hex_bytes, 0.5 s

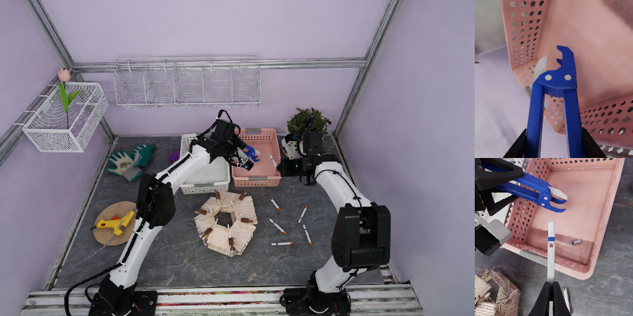R 154 714 549, -47 73 49, 88 36 31, 6. L 13 746 681, 48 66 58, -61 72 -32, 48. Camera 874, 0 77 64, 100 0 0

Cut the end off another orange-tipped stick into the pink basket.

883850A87846600B77FFF800800800800800800805
